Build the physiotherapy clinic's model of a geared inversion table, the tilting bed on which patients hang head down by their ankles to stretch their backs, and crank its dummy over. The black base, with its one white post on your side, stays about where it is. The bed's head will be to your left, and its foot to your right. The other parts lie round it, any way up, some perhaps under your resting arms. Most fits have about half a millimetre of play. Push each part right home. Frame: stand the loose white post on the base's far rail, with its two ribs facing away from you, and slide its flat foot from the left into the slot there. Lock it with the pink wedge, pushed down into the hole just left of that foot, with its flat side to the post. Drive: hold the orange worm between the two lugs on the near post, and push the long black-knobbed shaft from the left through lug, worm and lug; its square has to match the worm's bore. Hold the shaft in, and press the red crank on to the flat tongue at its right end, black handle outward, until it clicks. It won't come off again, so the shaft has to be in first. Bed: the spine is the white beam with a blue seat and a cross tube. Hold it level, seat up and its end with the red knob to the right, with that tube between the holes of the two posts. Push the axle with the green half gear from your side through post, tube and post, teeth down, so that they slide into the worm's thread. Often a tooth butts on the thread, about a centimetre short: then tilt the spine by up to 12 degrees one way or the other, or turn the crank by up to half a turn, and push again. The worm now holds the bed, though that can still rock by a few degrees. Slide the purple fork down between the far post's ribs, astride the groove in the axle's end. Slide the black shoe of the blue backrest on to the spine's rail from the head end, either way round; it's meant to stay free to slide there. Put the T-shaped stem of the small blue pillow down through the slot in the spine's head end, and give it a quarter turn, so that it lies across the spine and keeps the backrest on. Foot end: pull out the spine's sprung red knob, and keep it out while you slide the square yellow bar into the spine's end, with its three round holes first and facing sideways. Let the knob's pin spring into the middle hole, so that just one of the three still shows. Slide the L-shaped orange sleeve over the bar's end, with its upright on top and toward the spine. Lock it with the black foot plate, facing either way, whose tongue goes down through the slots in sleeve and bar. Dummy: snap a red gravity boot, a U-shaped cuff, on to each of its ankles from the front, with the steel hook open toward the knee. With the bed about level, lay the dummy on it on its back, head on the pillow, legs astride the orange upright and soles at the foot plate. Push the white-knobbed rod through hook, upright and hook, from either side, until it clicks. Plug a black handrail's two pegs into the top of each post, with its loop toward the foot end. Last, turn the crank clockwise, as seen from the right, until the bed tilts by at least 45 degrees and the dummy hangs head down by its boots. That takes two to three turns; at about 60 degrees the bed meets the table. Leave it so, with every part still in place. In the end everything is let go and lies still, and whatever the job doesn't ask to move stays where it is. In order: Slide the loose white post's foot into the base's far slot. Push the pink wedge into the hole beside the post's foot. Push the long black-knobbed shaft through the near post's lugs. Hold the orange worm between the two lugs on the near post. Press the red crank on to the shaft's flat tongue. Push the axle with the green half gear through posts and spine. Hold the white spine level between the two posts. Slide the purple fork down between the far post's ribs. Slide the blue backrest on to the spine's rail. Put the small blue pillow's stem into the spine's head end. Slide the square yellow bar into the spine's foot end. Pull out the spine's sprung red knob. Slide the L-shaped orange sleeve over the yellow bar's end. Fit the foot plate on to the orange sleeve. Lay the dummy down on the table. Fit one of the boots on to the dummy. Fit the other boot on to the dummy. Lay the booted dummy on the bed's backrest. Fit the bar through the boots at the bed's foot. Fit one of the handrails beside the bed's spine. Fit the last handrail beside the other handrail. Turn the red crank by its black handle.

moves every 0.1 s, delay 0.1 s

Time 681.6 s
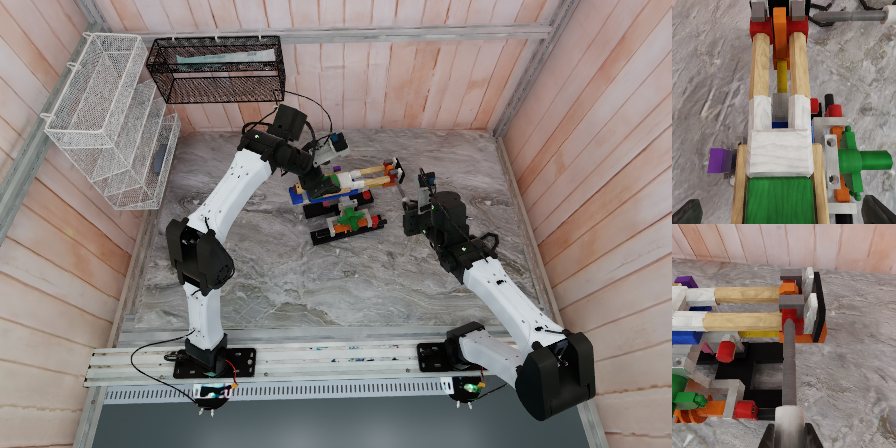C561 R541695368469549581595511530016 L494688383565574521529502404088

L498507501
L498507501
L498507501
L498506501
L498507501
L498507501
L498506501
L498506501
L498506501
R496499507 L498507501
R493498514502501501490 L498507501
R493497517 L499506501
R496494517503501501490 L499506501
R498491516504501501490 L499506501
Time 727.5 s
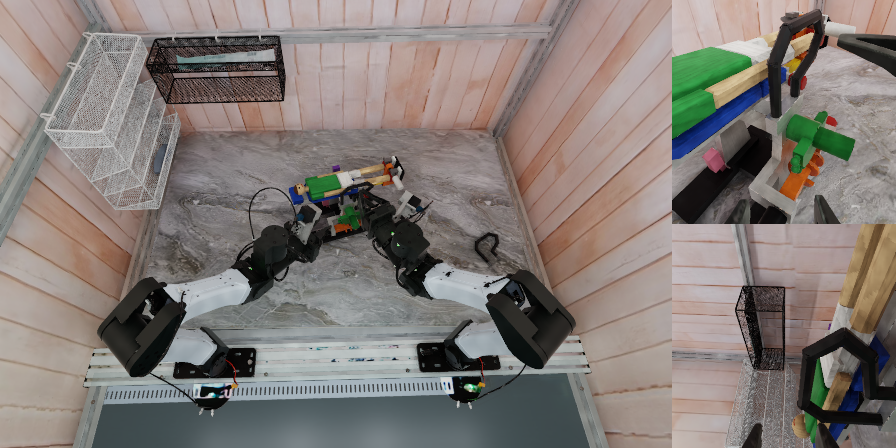C561 R512686369453497588501600503030 L489705359564527572575500434035

R526527497488499483500
R534535494484499478500
R538540491481499475500
R543549486476499472500
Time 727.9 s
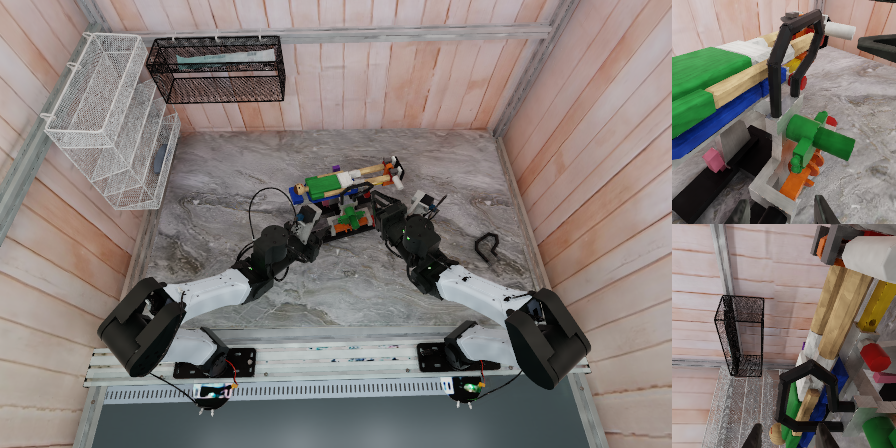C561 R521689369456510589514599495030 L489705359564527572575500434035

R546555482473499471500
R550556477470499471500
R552552473469499471500
R556549468465498471500
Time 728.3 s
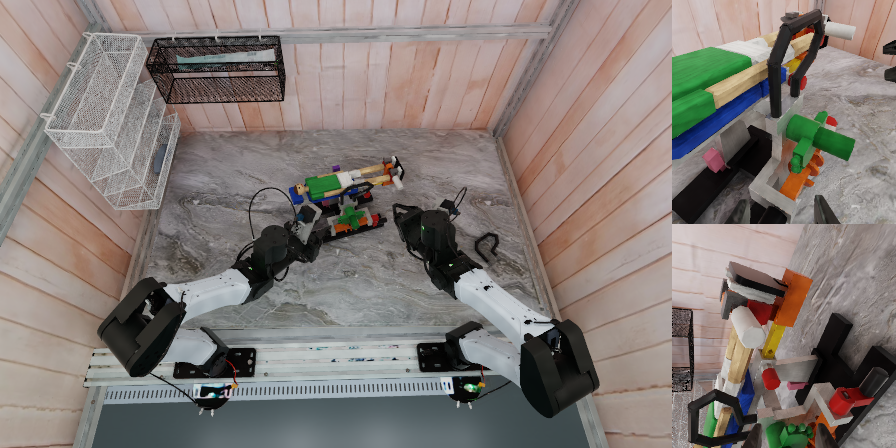C561 R537703367466541585538588472030 L489705359564527572575500434035

R558549464463497471500
R561542461460496473500
R562538458459495474500
R565528460458493476500
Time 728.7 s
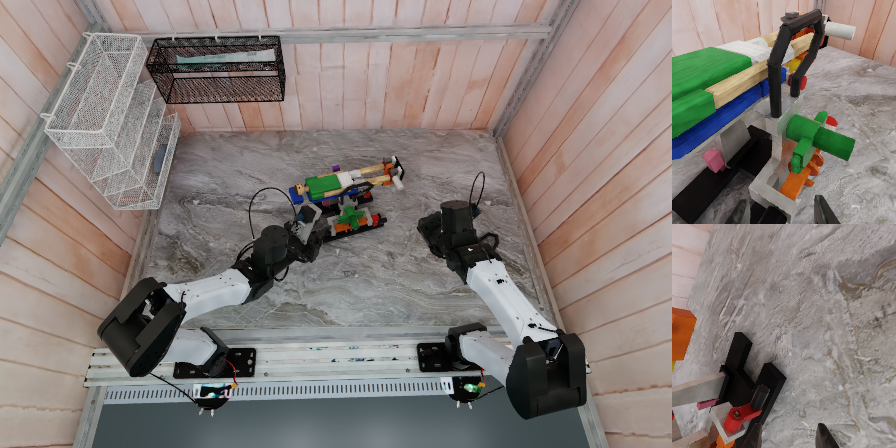C561 R557714361485573567557562446030 L489705359564527572575500434035

R567520463458492478500
R563515470461490483500
R557512475464488488500
R553512480468487492500
